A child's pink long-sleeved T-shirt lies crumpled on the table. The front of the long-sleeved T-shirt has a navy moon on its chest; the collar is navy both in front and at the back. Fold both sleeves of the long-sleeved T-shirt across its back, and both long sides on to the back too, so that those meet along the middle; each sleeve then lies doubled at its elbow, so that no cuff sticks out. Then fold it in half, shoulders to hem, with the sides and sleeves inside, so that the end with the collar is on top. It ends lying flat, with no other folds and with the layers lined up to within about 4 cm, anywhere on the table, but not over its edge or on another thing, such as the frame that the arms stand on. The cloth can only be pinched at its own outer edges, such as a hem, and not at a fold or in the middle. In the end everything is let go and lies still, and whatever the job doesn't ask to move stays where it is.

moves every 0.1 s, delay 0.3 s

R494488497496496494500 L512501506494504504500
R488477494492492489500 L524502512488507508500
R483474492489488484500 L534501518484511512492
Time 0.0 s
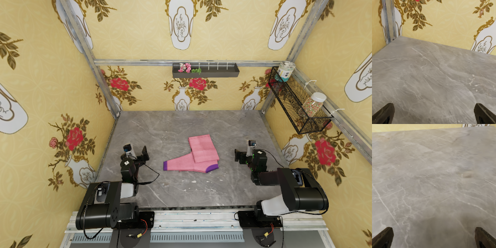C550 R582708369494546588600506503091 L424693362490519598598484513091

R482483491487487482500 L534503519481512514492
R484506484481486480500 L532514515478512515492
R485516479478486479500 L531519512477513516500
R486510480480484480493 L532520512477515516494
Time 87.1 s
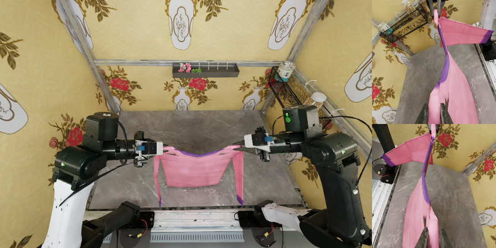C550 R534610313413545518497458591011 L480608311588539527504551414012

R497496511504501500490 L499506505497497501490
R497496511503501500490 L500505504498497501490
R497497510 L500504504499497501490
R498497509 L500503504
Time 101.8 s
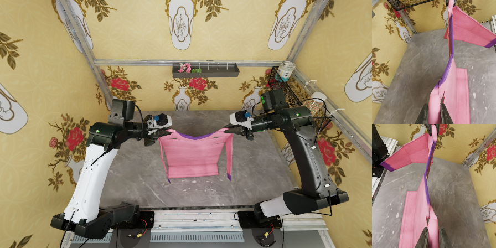C550 R533621340414549514497467594011 L480622338581548534519532407012

R500519520 L502521512501511499490
R499515525 L502519516501508499490
R498513531 L502518524501505499490
R497516536 L502516531501503499490
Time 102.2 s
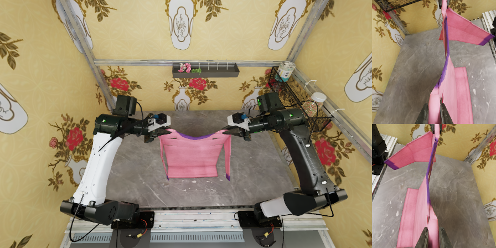C550 R533629344414550513497469595011 L479628343584549523507531405012

R497519537497498501490 L501519535498502499490
R497518536495498501490 L501519536496502500490
R497521531489499500490 L501521533490502501490
R497525525483499499490 L501524528485501501490
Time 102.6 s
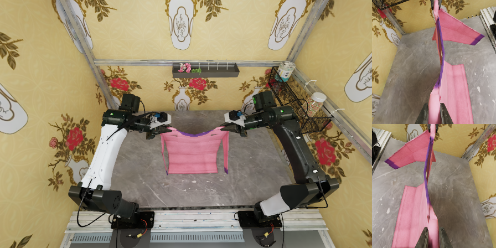C550 R533635355415551514498470595011 L479635352584550519504528404012

R497526520479503500490 L501527521480497501490
R498526517477507501490 L500527516478493500490
R499525516475511501490 L500525516477489500490
R499524518475513501490 L499524519477487500490
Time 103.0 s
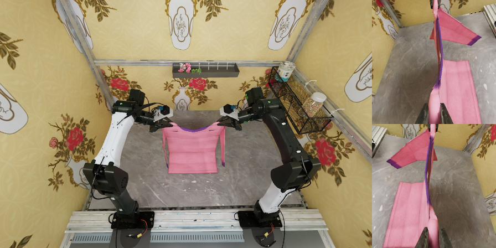C550 R532641366416553510497478598011 L479642363584553514504520402012

R499528524479510501490 L498528526481490500490
R499531528485507501490 L498532531486493500490
R499530529489505502490 L498532531490496500490
R499522521493503502490 L499523522494497500490
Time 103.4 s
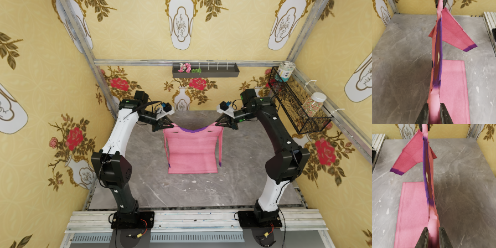C550 R532650372417555506506499600011 L479650369583555509512499401012

R498516517495501502490 L500517517497499499490
R497511514497499503490 L500512514499501498490
R497511514497498503490 L500512515499502497490
R498512511496498503490 L500514514498502497490
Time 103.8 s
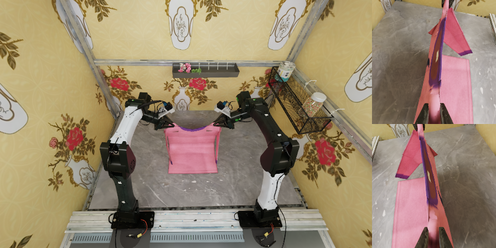C550 R532660380417556504511510599011 L479660377582556507516489402012

R498511508497498503490 L501512509498503497490
R498508503496498503490 L502508506498503497490
R497506502497498503490 L502505504499503497490
R497506503497498504490 L502506503498502497490
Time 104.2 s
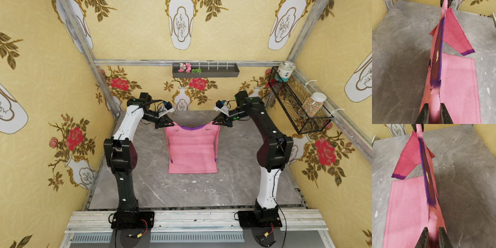C550 R532664386417555504511510599011 L478664383583555506515488402012

R498508502496498503490 L501507502497502498490
R498508503496498503490 L501507503497502498490
R498505501496498503490 L501505501497502498490
R498503498496498503490 L501504498497502498490
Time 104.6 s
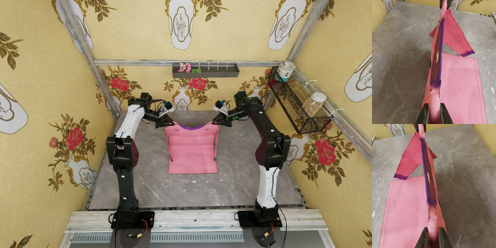C550 R532665387416555503510510599011 L478665385584554506514489402012

R498502496496499503490 L501502496497501498490
R498501495497499503490 L502502496497501498490
R498502495496499502490 L502502497497501498490
R498502495496499502490 L502502497497501498490
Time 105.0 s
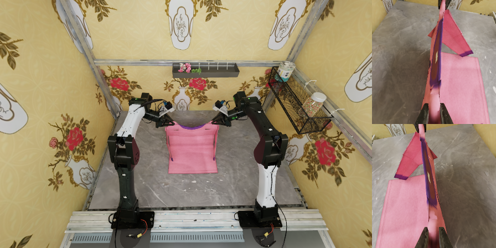C550 R532667389416554502509511599011 L478667387584554505513489401012

R498502496497499502490 L501502497497501499490
R499502497497499501490 L501502498
R499503498
R500504499
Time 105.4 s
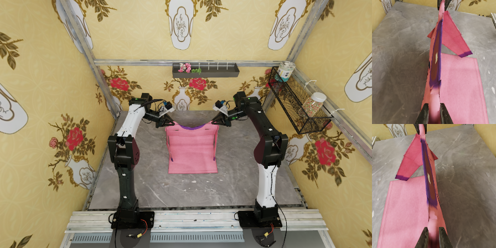C550 R531666388415553501509512599011 L479667386585553503512487402012

hold
hold
R500498501
R500498501
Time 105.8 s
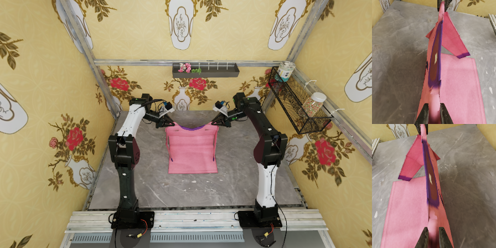C550 R531668388415553499508515599011 L479667386585553502511486402012

R500498501
hold
hold
hold
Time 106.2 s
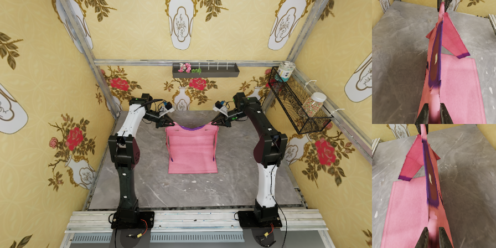C550 R531667388415553499508514599011 L479667386585553502511486402012

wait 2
R500509513501504501490 L500509513501495500490
R499518525501508501490 L499518525501491499490
R499523531501510501490 L499523531501489499490
R499526537500512502490 L498523537501487499490
R500528541499514502490 L498524542501485499490
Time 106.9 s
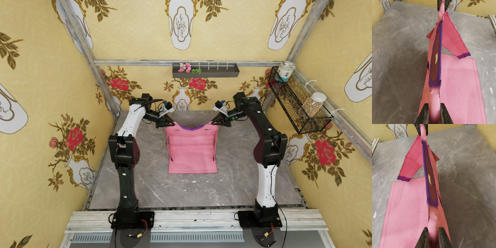C550 R531668390415552501510513599011 L479669388585553504513486402012

R501527540499513502490 L497526541499486499490
R501529541495514503490 L496530542494485499490
R501530542491514504490 L495532543490485498490
R501525536491513503490 L494525537491486498490
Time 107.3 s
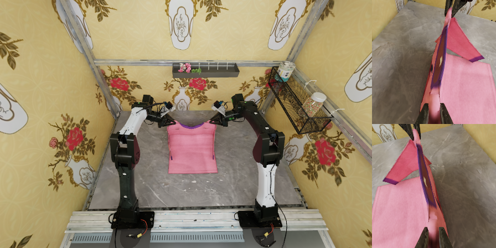C550 R530676399414550509519515597011 L479675397586550513523485404012

R501520534489513506490 L494519535489486495490
R501514532487513509490 L494515533487486492490
R500513533485512513490 L495515536485487488490
R499516534484511517490 L496519535483488484490
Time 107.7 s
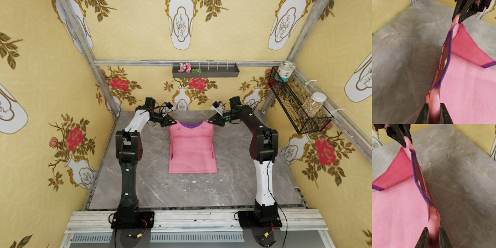C550 R530687408413548513529528592011 L479686406586549516533471410012

R499522533486508518490 L497524534486492482490
R498525534489505519490 L498526534490495482490
R497519531494503516490 L499521531495497484490
R497518529498500517490 L499520529498499484490
